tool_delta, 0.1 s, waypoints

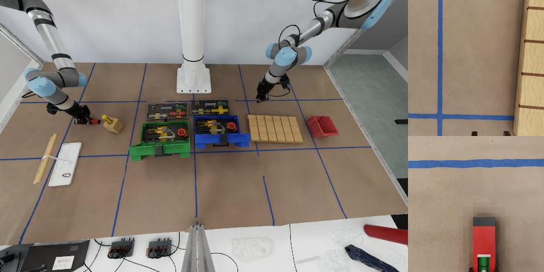R -693 790 453, 0 100 0, -3 0 100, 24. L 390 683 587, 0 100 0, 6 0 -100, 31. Camera 807, 5 91 42, 100 -5 0

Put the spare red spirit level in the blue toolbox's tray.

R489510454499501499476 L500500501500500501501
